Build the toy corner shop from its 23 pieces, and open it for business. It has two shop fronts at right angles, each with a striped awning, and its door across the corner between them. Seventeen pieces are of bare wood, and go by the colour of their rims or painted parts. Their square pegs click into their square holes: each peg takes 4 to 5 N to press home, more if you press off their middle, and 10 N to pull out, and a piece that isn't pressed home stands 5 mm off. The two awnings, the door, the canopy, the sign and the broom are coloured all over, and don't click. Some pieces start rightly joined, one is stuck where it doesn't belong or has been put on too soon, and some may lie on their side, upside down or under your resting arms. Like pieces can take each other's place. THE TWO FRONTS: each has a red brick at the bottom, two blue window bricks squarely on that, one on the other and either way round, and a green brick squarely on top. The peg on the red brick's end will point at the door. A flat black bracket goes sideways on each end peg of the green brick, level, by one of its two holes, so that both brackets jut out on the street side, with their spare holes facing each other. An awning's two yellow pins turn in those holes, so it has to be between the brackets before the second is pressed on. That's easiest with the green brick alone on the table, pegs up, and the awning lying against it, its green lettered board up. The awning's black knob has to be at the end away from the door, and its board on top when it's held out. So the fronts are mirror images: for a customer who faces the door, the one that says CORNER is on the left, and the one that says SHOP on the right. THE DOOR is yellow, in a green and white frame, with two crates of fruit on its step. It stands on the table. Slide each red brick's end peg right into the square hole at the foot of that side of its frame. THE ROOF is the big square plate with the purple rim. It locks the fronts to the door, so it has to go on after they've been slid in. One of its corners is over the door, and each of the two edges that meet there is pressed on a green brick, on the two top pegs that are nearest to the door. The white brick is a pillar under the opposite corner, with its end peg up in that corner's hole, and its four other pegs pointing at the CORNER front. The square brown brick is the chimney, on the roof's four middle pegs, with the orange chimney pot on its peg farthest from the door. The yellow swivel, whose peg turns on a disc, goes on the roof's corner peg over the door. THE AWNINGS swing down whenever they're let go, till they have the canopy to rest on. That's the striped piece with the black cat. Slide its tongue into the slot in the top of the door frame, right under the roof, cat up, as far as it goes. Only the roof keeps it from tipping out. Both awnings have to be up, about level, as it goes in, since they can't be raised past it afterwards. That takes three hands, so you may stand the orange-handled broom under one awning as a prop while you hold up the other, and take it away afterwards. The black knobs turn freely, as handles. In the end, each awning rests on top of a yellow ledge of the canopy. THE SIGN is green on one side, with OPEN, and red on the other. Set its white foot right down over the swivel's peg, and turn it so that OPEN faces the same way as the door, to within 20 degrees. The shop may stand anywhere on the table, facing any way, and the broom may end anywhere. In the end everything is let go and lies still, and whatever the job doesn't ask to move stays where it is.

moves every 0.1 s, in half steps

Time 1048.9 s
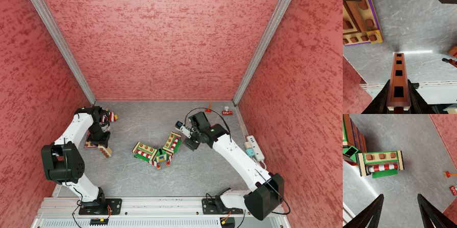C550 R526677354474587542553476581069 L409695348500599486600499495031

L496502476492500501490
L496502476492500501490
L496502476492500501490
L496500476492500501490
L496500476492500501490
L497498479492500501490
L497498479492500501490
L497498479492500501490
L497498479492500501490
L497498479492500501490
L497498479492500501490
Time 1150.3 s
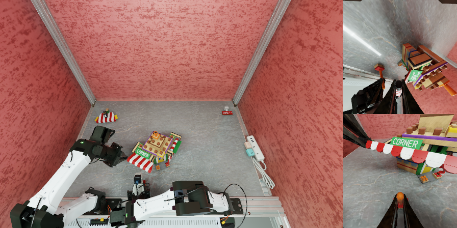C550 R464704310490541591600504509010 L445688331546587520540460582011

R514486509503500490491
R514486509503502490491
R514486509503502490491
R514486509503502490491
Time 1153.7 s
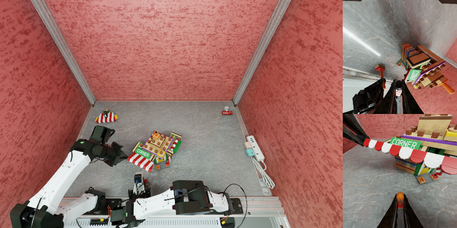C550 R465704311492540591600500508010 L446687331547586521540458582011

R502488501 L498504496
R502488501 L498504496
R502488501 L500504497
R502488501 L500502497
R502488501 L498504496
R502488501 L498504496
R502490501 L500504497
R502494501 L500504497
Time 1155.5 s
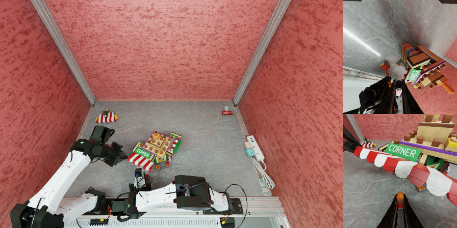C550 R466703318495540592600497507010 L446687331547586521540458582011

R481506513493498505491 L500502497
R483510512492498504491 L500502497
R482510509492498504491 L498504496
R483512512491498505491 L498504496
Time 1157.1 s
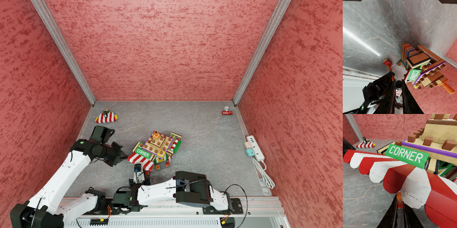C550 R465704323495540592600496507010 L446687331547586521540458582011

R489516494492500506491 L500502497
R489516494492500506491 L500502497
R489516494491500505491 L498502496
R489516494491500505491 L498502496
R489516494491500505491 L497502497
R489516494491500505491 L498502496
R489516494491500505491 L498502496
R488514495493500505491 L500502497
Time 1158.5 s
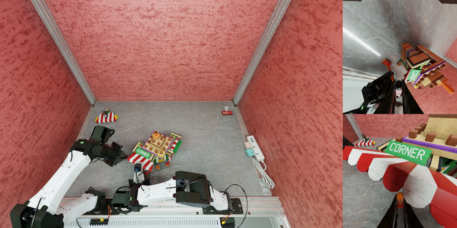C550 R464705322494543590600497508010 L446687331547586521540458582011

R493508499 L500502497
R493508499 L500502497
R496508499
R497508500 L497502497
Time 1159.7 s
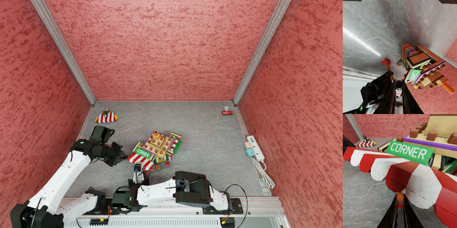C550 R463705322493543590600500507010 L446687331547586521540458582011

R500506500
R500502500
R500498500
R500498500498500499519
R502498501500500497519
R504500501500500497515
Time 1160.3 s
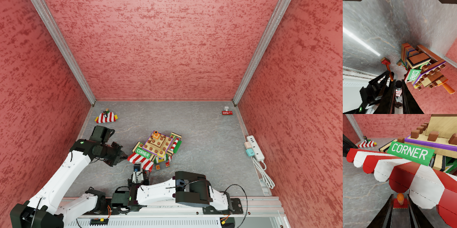C550 R463705322493543590600500508027 L446687331547586521540458582011

R506502499
R506502499
R506502499
R507502501
R506502499
R507502501
R507502501
R506502499
R507502501
R506502499
R506502499
R506502499
R507502501
R506502499
R506502499
R506502499
R505502494
R505502488
R506504484
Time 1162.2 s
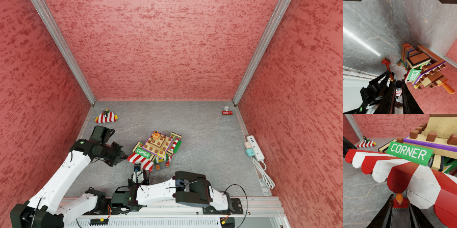C550 R463705322494543590600500507027 L446687331547586521540458582011

R505504481
R506506468
R505506463
R508506460
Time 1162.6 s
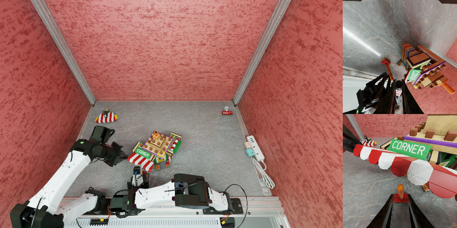C550 R463705318493543590600501507027 L446687331547586521540458582011

R509504464
R513504472
R512502479
R513502482
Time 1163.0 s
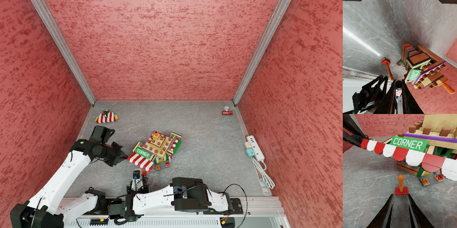C550 R463705314493543590600502507027 L446687331547586521540458582011

R511504481
R509504479501498493500
R509504476501498493500
R510504482501498493500
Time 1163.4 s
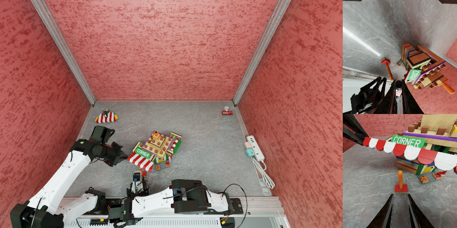C550 R463705311493543590600502507027 L446687331547586521540458582011

R507504488
R508504494501500493500
R507504495501500493500
R507504495
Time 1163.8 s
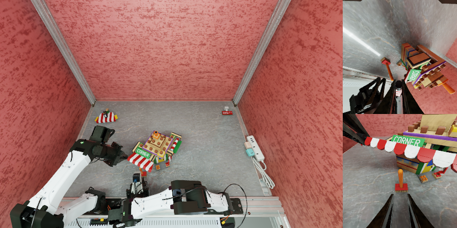C550 R463705311493543590600502507027 L446687331547586521540458582011

R508504496501498493500
R508504496501498493500
R508506496501498493500
R508506496501498493500
R508506496501498493500
R508504496501498493500
R508506496499498494500
R507506495499498494500
R508504496
R502504473502498491500
R497504448502498488500
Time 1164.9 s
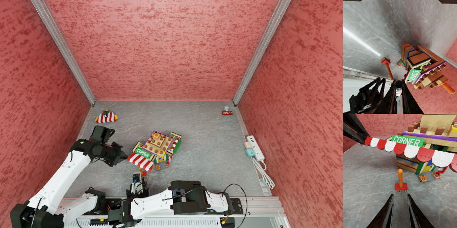C550 R463705309493543590600501507027 L446687331547586521540458582011

R511492434509492476500
R536478431517486464500
R550458437524478462500
R540442440528472466500
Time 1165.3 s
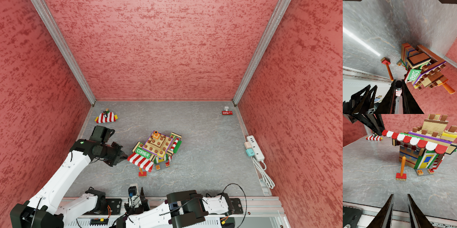C550 R464704297490540591598489515027 L446687331547586521540458582011

R526444456525474476500
R519432459527470483500
R515418457527468486500
R509412464526470491500
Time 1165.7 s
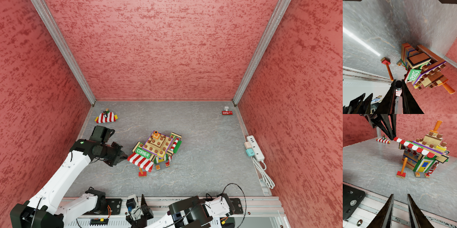C550 R466699288480533592594479527027 L446687331547586521540458582011

R508398462526468493500
R510392466529466493500
R512394473529468493500
R513388497528476495500 L500506497
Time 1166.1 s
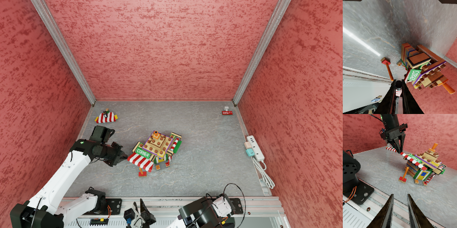C550 R467687282467524591588473539027 L446688331547586521540458582011

R512388523525486498500 L499514494504500498490
R515390541525492498500 L496520492
R513414537520494498500 L498510496507500498490
R517430551516502500500 L500504500509500495490
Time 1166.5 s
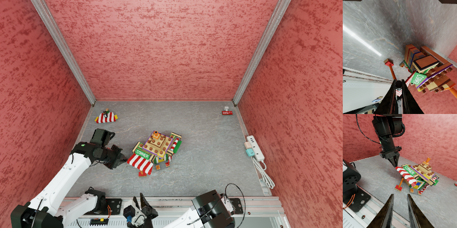C550 R468675286464518591586469540027 L445691329546586520540460582011

R520440563511508499500 L502506501512500495490
R523442582511514499500 L500512500512500495490
R522448568508512499500 L502506501511502493490
R526450566506514502500 L502506504511502493490
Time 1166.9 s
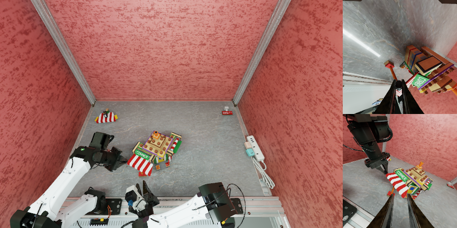C550 R471670297471517594589467533027 L444694328548585523540456581011

R529454568504516501500 L503510503509502495490
R534456578502518501500 L502514501509500495490
R532458568503516503500 L503508503509500495490
R536462566500516503500 L502506504509500495490
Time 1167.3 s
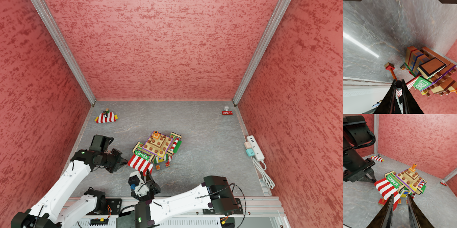C550 R474666308481517597592467523027 L444697328549584525539454579011

R539470566499518502500 L502504504509500495490
R544476576496520499500 L503508503508500496490
R540478565494516501500 L503504503507500495490
R545480561493516502500
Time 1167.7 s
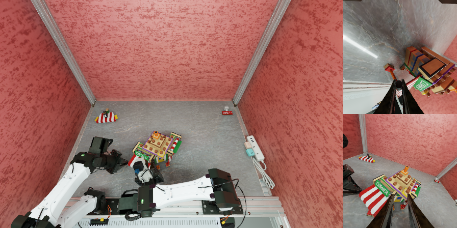C550 R479664320492518598593467513027 L444698328550582527538451578011

R548482561492518504500 L500502503
R552486569490520502500
R545490558490518502500
R549490554490516502500
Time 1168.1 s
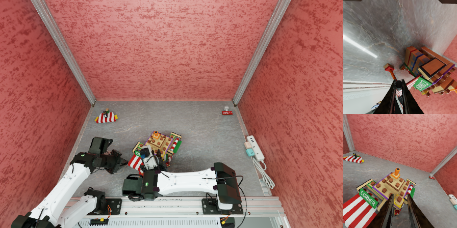C550 R486663330504522598594467504027 L444698328551582527538450578011

R552492553489516504500
R560490563488520505500
R553490552491516505500
R553492549488516505500
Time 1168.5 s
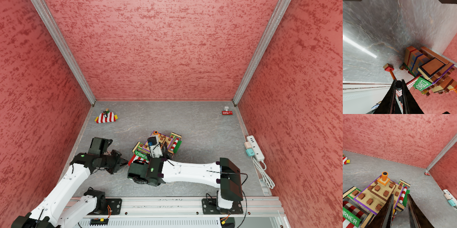C550 R494663340515526595594468494027 L444698328551581528537450578011

R557496547488516505500
R565498554486520507500
R557496545489516507500
R556496539488516508500
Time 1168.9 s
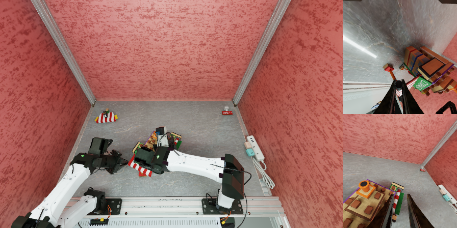C550 R502663349525532591594468485027 L445698328551581528537449578011

R560498540487516510500
R571500546485518511500
R560496537490516509500
R560498531488514511500
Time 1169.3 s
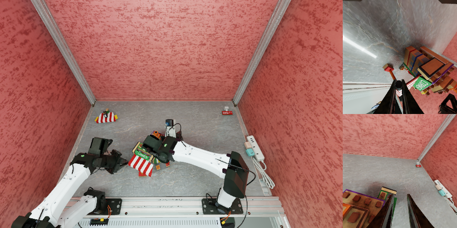C550 R512664357535539585592469476027 L445698328552581528537449578011

R561502530487514510500
R571502536484518513500
R561498530490514512500
R560500524488512514500
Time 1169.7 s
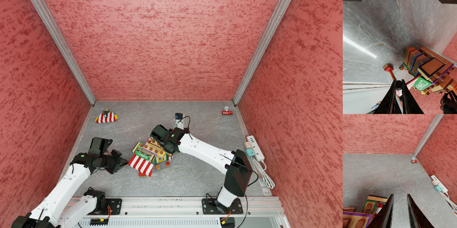C550 R523666363543546578590470468027 L445698328552581528537449578011

R562502523489512517500
R574506527485516518500
R563504521489514517500
R558508517487512518500
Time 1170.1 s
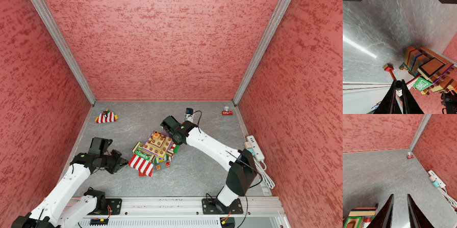C550 R534668368548554569588472460027 L445698328552581528537449578011

R558508515488510521500
R571508518485512524500
R558504512491510521500
R552510507488506524500
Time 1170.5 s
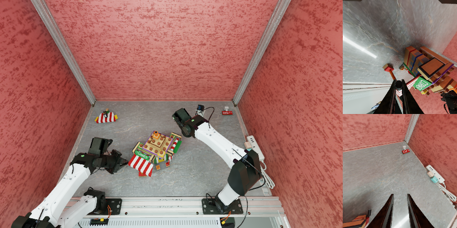C550 R546670371550563559585476453027 L445698329552581528537449578011

R550516505486506530500
R553516505486506530500
R548518501485502537500
R531522497484494544500
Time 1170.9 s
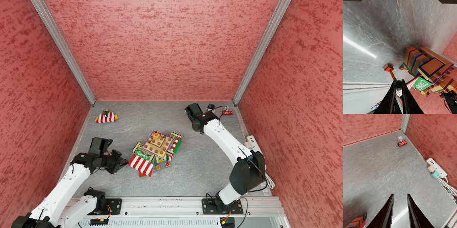C550 R556675372545575549584483449027 L445698329552581528537449578011

R495522491483480548500
R467518486485470550500
R429512480489458548500
R407508474491452545500
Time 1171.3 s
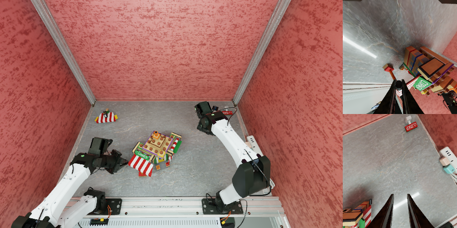C550 R554679370524587543590496458027 L445698329551581528537449578011

R396500468495448540500
R390494466499448536500
R409488471503456528500
R416484469505460525500
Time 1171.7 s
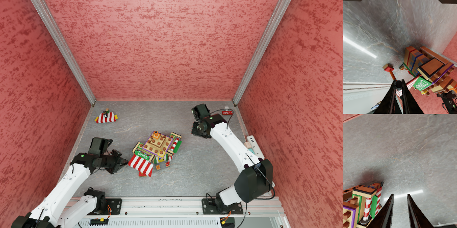C550 R541680365502591541597508477027 L445698329551581528537449578011

R425482469508462522500
R427482465506464521500
R444480474509470518500
R454478477510476516500
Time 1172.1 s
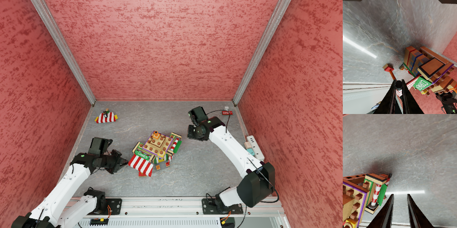C550 R533680360490591539598515491027 L445698329551581528537449578011

R461480478510478516500
R463478479511480515500
R466478482511480515500
R469480484510482513500
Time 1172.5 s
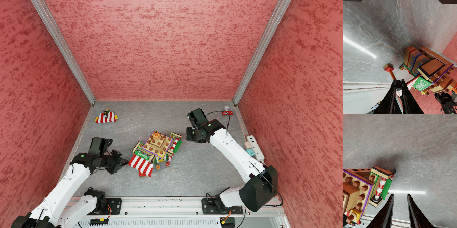C550 R529679357484591539598518497027 L445698329551581528537449578011

R472480487510484513500
R476482491509486510500
R481486489511488512500
R482492487513488513500
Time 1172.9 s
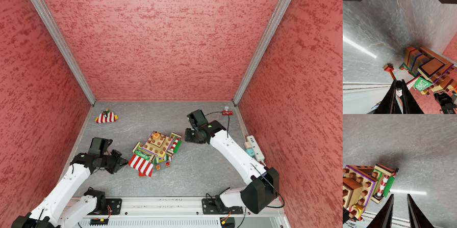C550 R528679355481590539598520501027 L445698329551581528537449578011

R483492489513490513500
R484486494511490512500
R483482502512490510500
R485482503511492509500
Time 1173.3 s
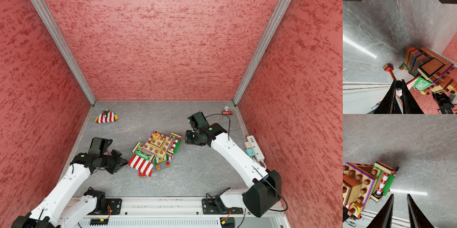C550 R527680353479590539598522502027 L445698329551581528537449578011

R485482503511492509500
R486484501511492509500
R486484501511492509500
R486484501511492509500
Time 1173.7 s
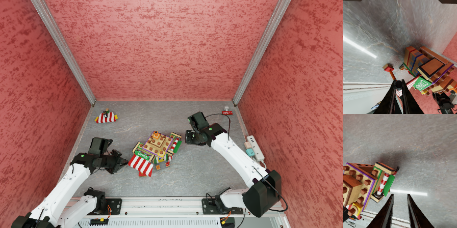C550 R527680354479589539598522502027 L445698329551581528537449578011

R487484500509492508500
R487482500509494508500
R487482500509494508500
R487482500509494508500
R487482500509492508500
R487482500509494508500
R487482500509494508500 L500500500499500502522
R487482500509494508500 L500500500499500502522
R487482500509494508500 L500500500500500500518
